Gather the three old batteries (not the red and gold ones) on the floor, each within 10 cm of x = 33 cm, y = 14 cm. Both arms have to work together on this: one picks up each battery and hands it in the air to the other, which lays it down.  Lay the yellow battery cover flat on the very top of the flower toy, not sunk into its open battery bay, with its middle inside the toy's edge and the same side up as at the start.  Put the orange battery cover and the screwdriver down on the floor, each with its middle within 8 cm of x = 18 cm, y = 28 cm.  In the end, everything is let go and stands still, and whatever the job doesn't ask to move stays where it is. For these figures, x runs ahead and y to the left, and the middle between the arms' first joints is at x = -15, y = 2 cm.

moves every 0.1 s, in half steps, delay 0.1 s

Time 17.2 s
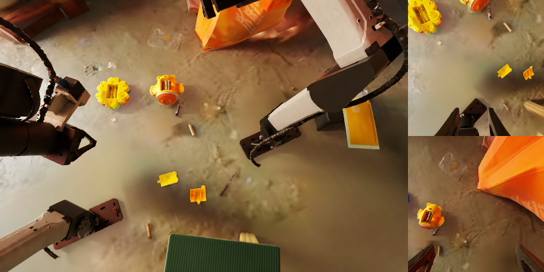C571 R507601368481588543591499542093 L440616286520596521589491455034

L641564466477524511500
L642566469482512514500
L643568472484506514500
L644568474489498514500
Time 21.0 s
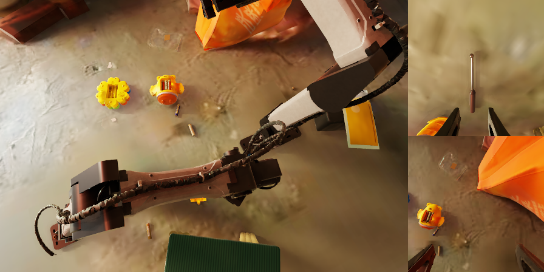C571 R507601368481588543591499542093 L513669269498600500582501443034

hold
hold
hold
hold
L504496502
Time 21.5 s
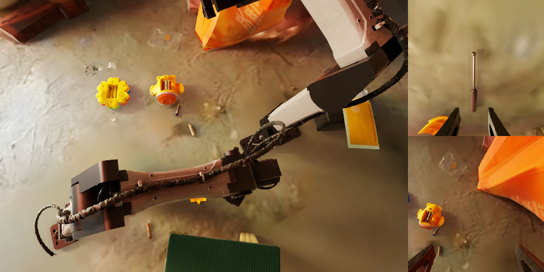C571 R507601368481588543591499542093 L512669268497600499582502443034

L504496502
L504496502
L504504502
L504510502
L504520502
L502530501
L502532501
L502530501
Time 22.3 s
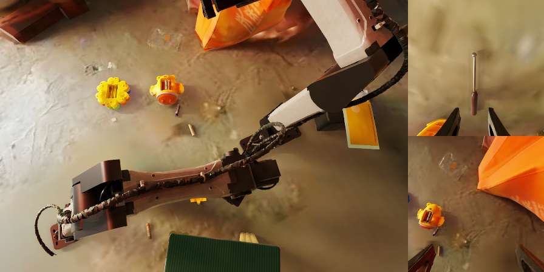C571 R507601368481588543591499542093 L512671268497600499582502443034

L505522503
L505518503
L505514503
L504510502
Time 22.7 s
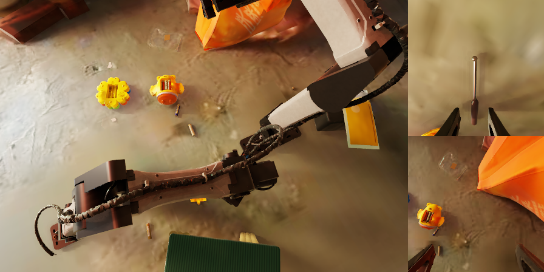C571 R507601368481588543591499542093 L512674268497600499582502443034

L502508501
L502508501
L502508501
L502508501
L502508501
L502506501
L502506501
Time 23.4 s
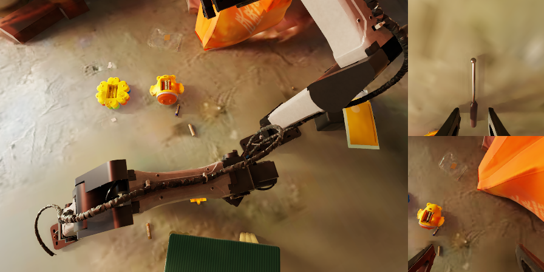C571 R507601368481588543591499542093 L512674268497600499582502443034

L500506500
L500506500
L500506500
L500506500501500498466
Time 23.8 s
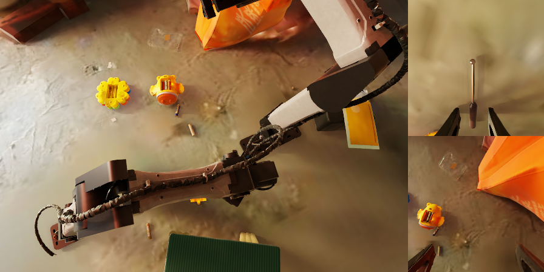C571 R507601368481588543591499542093 L512674268498600500582502443034

L500506500501500498466
L497506501500500500487
L496506500500500500494
L496506500500500500494
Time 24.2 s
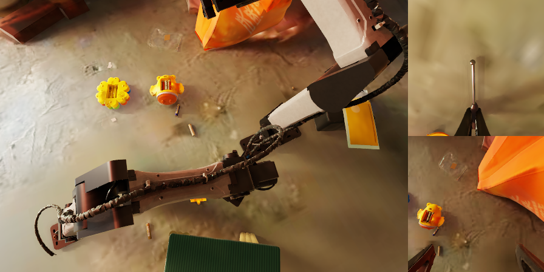C571 R507601368481588543591499542093 L513674268498600500582501443007

L496506500500500500494
L490482502
L482460505
L443430517
L406398528
L371386546
L357388557501502494494
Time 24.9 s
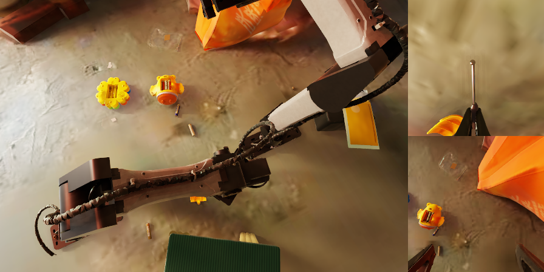C571 R507601368481588543591499542093 L502666271497600499583502445007

L343416557
L339440553500504500494
L338456550500500500494
L340462551501496498494
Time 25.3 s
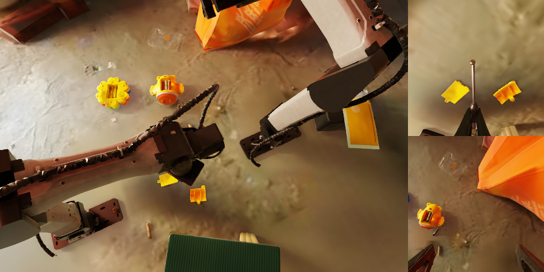C571 R507601368481588543591499542093 L479656280497600499586502449007

L340470551501488498494
L340474551502484496494
L340482549501476498494
L341488547501472498494
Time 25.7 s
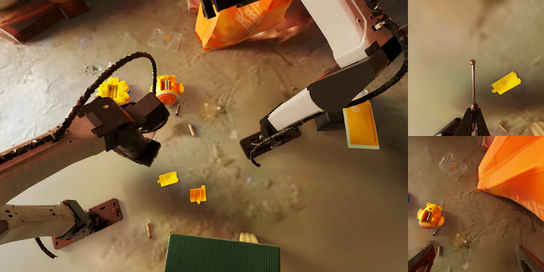C571 R507601368481588543591499542093 L452653290498600498593501462007

L344494546503466499494
L345502545503464499494
L347508545503462499494
L348514551505464498494
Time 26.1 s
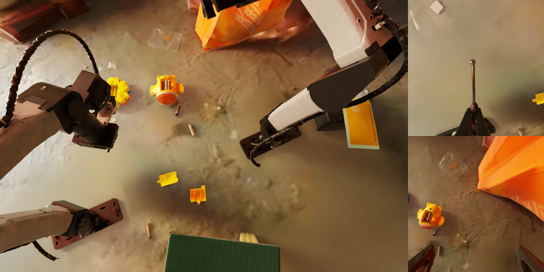C571 R507601368481588543591499542093 L424654298498600496599502490007

L355528556505466498494
L357538561505470498494
L375544564510474498494
L388544570515478501494
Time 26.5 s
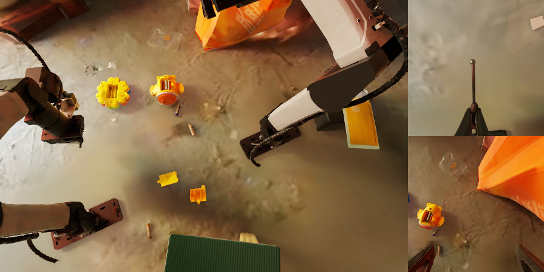C571 R507601368481588543591499542093 L399661303500600491599502517007

L419544561517486502494
L441546553516492503494
L463534544516498503494
L479524534514502503494
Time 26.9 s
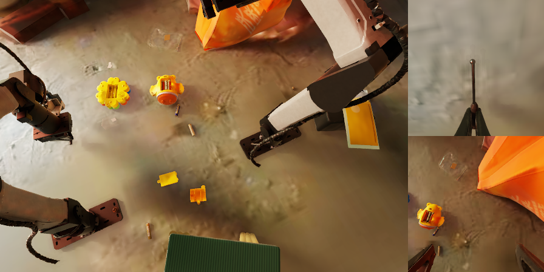C571 R507601368481588543591499542093 L387670308501600492596501528007

L487516522513502502494
L493512514509504500494
L495508511506502501494
L495502511506502501494
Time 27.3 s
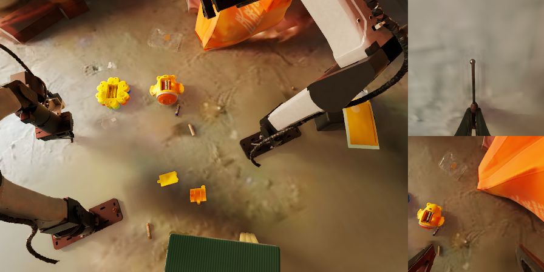C571 R507601368481588543591499542093 L385673310500600495596502528007

L496500509506502501494
L496498507
L497498505
L497496505
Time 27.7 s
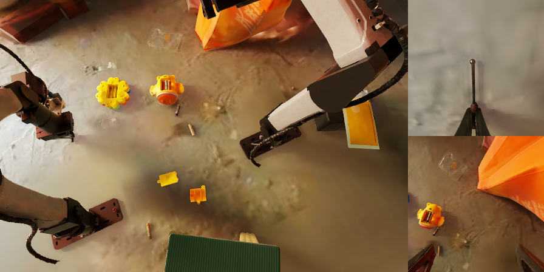C571 R507601368481588543591499542093 L385674311499600496596502528007

L497496505
L497496505
L498496504
L497496505
L497496505
L497496505
L497496505
L497496505
L497496505
L497496505
L497496505
L498496504
L499496502
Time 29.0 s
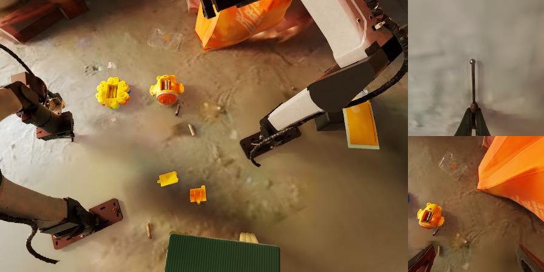C571 R507601368481588543591499542093 L385674311499600497596502528007

L499496502
L501494503
L501494503
L501494503
L501494503
L501494503
L501494503503500499540
L501494503503500499540
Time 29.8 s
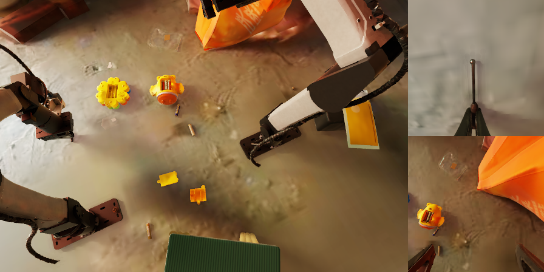C571 R507601368481588543591499542093 L385674311499600497596502527012

L499494502503500499540
L499494502503500499519
L501494503503500499512
L501494503
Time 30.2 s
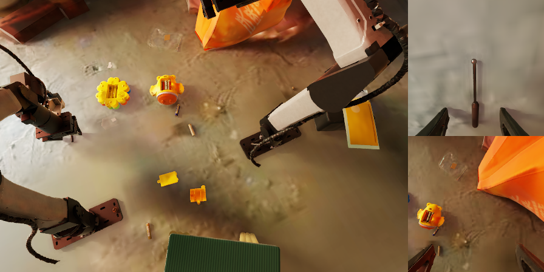C571 R507601368481588543591499542093 L384674311499600497596502527062

L503494504
L503494504
L503494504
L508472502503502499500
L512452497503504499500
L549422482501520498500
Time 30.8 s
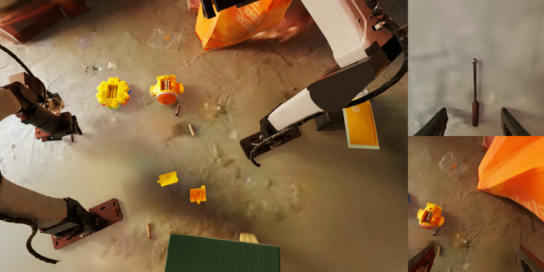C571 R507601368481588543591499542093 L385673311499600498596502527062

L583400471501534498500
L622404455499554497500
L642420438496564498500
L649448423492576498500
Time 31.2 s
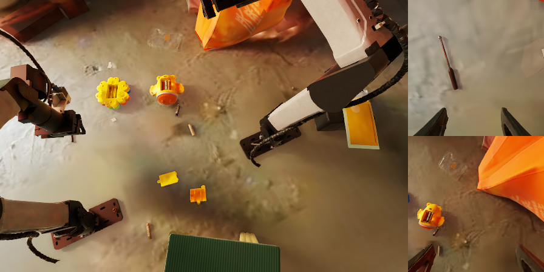C571 R507601368481588543591499542093 L397660308497600503600502508062

L650470411487582498500
L648486410487590500500
L647492414490594502500
L645500417492596503500
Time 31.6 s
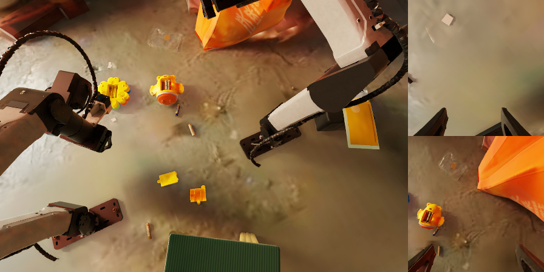C571 R507601368481588543591499542093 L424654298498600503592502461062

L643508421495596502500
L638520427495588502500
L637530433495584502500
L625542450497568501500
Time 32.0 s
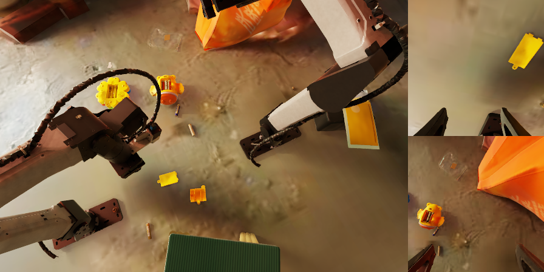C571 R507601368481588543591499542093 L448655284498600501558502419062

L620544463502556496500
L596544480504536493500
L578546491504524493500
L553538501504512493500
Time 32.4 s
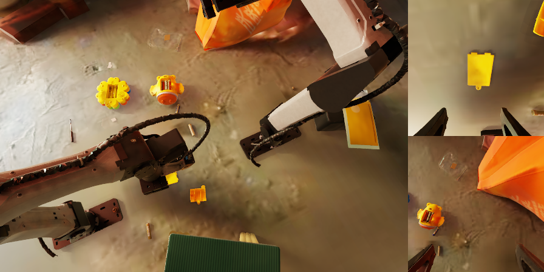C571 R507601368481588543591499542093 L464663276495600500530501405062

L535532501504506493500
L521520502501504494500
L512514499
L508510497
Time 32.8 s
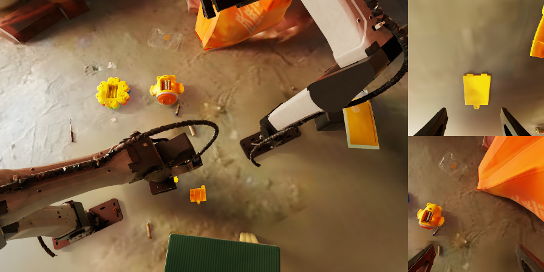C571 R507601368481588543591499542093 L468667277499600502528502404062

L504510495
L504510493
L502510492
L502510492
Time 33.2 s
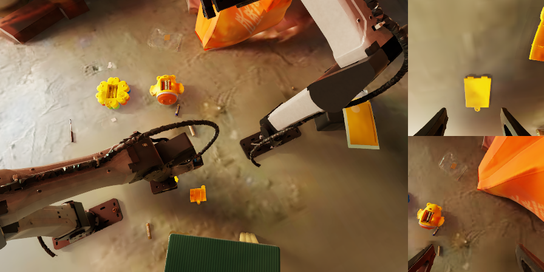C571 R507601368481588543591499542093 L469667277500600502527502404062

L501510494
L501508494
L501508494
L501506494
L501506494
L501506494
L501506494
L501506494
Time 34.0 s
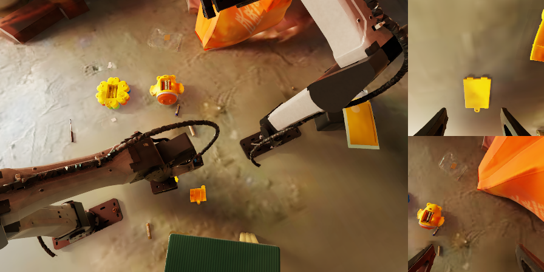C571 R507601368481588543591499542093 L469668277499600502527502404063

L500504496
hold
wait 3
L503508499
L503516499
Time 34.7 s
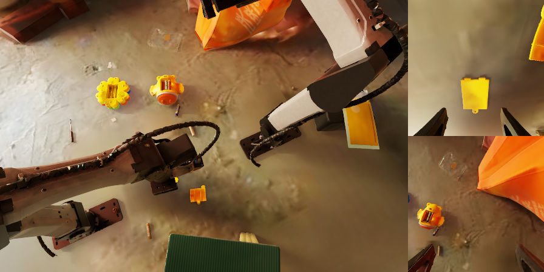C571 R507601368481588543591499542093 L469668277499600501527501404063

L503524499
L503528499
L506524501
L508520502
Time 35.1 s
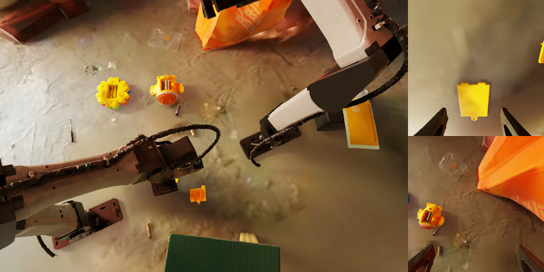C571 R507601368481588543591499542093 L469672276498600500527501404063

L507514504
L505510503
L504506502
L504502502
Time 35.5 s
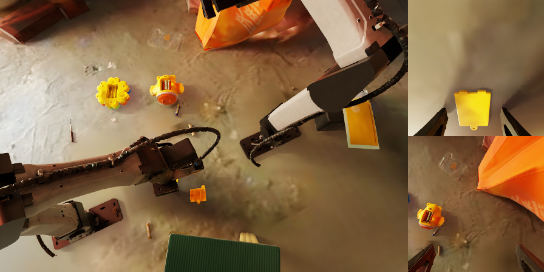C571 R507601368481588543591499542093 L469674276498600500526501404063

hold
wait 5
R500500500500500500460 L502502501500500500460
R500500500500500500460 L502502501500500500460
R500500500500500500462 L502502501500500500478
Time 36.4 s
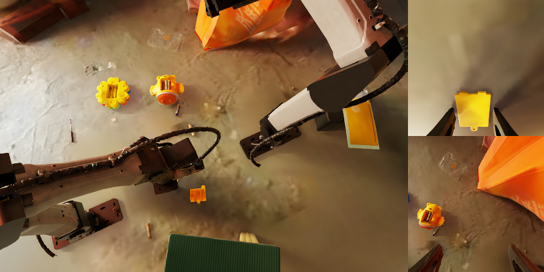C571 R507601368481588543591499542055 L470674276499600501526501404033

R500500500500500500483 L498504499501500503489
R500500500500500500491 L498504499501500503489
L498504499499500502489
hold
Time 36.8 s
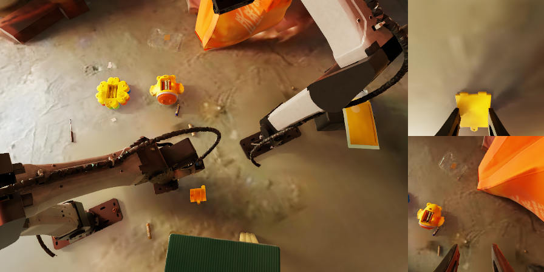C571 R507601368481588543591499542039 L470674276499600501526501403033

hold
R491504478500492500500 L495480506499498502490
R483508456497486501500 L489456513501496503490
R467532413488484501500 L465424545501498503490
R459548382480488504500 L443394581503500499490
R458574366472500502500 L416390617504506497490
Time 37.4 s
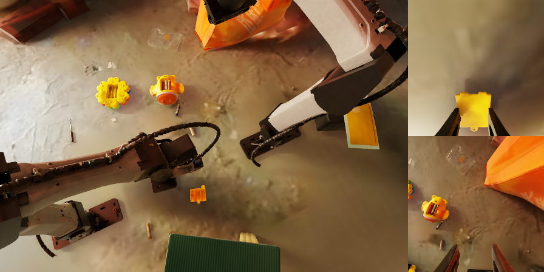C571 R503604360478589539587500550039 L467670279497600500527500404033

R464592369468512498500 L401402625503514499490
R467608380468526493500 L391428623499526502490
R468616389469534490500 L388446621498534504490
R466622401478540489500 L390462625496540505490
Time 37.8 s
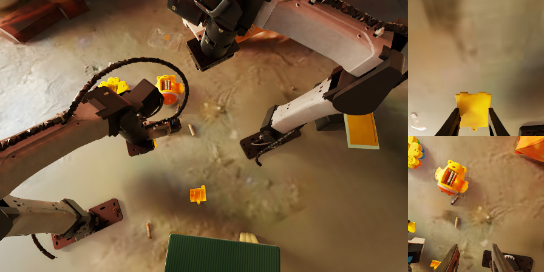C571 R495622334483596521585504552039 L450656305500600503528502404033

R461628410484542488500 L391472627496544505490
R461638421490538488500 L395482629496546503490
R461640430495534491500 L395488629499548502490
R466634446501526498500 L404500615499542502490
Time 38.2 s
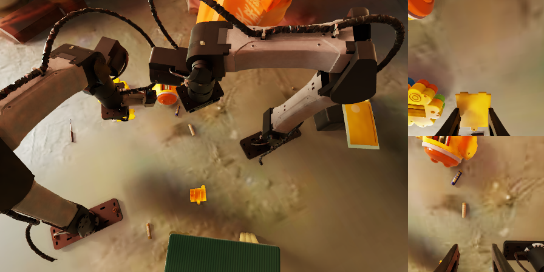C571 R491644319496599514591498541039 L432655328499600501513501401033

R469624458503516504500 L412508604499534502490
R473602478504510506500 L432518576497522501490
R477586489505506509500 L447524559497512501490
R479560498505504507500 L467522531497506501490
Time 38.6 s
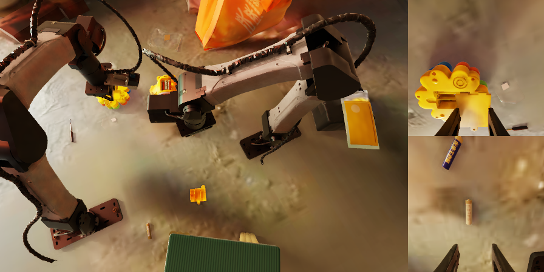C571 R489661313498599514593497537039 L421659342499600501503501400033

R486542502504502506500 L480516517
R491522505505502504500 L490502511
R499514506 L492494512
R505510507505502498500 L491494509
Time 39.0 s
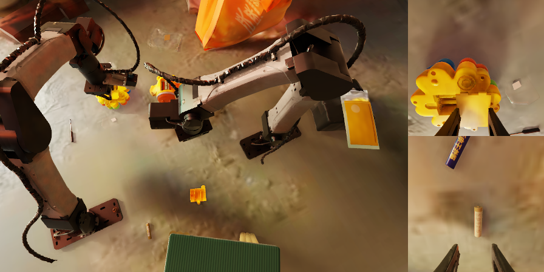C571 R486667312494599513593501537039 L419663344499600499501499400033

R510508507504502495500 L492494507
R513508506505502494500 L492494507
R514508507505502494500 L492494507
R514508507505502494500 L493494505
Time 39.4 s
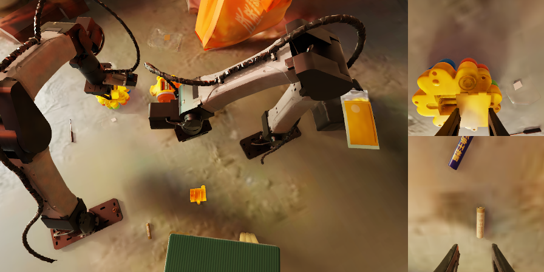C571 R485667312493599513593502537039 L419663345499600499500499400033

R514508507505502494500 L493494505
R514508507505502494500 L493494505
R514508507505502494500 L493494505
R514508507505502494500 L493494505
R514508507505502494500 L493494505
R513508506505502494500 L493494505
R509504504504500495500 L496494505
R505502503
R505500503
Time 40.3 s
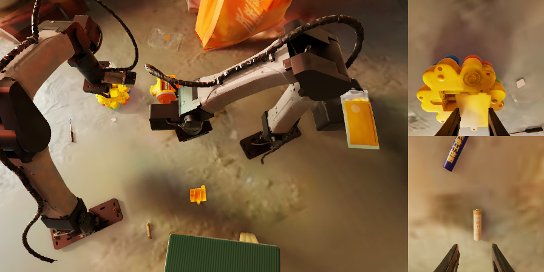C571 R486668312494599515593500536039 L418662346499600501501501400033

R506500501 L500500496
R504500500 L500502496
R504500500 L500500496
L500500496
L500500496
L500500496
L500500496
L500500496
L500500496
hold
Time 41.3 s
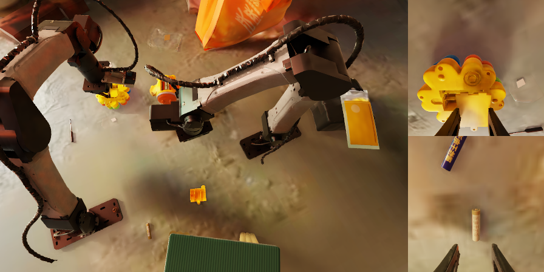C571 R487668312495599516593499536039 L418662346499600500501500400033

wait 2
R502506501 L498502499
R502514501 L497504501500498500490
R499522502500502500500 L497510501
R494528504 L496516503
R489528504 L496520503
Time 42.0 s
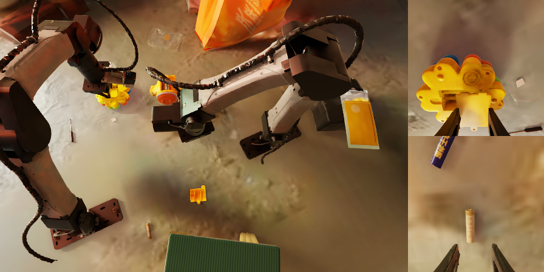C571 R488670313497599516593497536039 L418662346499600500501500400034

R488524503 L496524503
R487518505 L497524501
R487514505 L498522499
R488510503 L497518501
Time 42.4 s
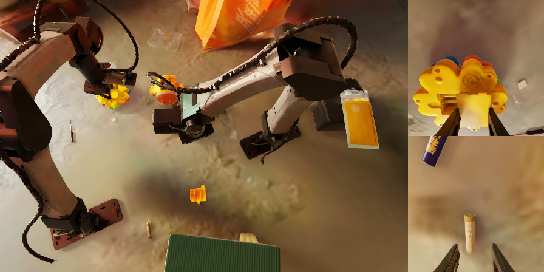C571 R488673313496599516593498536039 L418664346499600500501500400034

R490506502 L497514501
R492504503 L497512501
R492504503 L498512499
R492504503 L498512499
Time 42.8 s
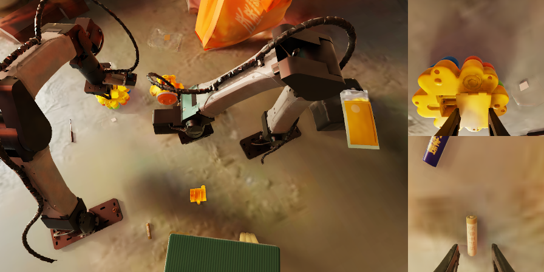C571 R488674313496599516593498536039 L418664346499600500501500400034

R492504503 L498512499
R494504504 L498512499
R494504504 L498512499
R495504502 L498512499
R495502502 L498512499
R495502502 L498510499
R496502503 L497506501
